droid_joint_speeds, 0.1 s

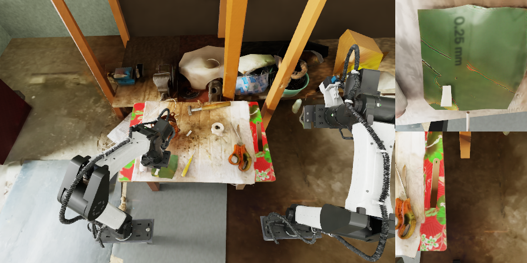R joints -13 76 98 -83 -6 -10, 277 -356 322, 50 0 -87, -2 -100 -1, 94. L joints -28 92 59 -58 0 -17, 234 187 68, 0 1 -100, -18 -98 -1, 1. Camera -114 24 916, 51 0 -86, -2 -100 -2

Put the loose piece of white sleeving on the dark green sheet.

[0.00, 0.00, 0.00, 0.00, 0.00, 0.00, 0.00, 0.00, 0.07, -0.12, 0.19, 0.00, 0.00, 1.00]
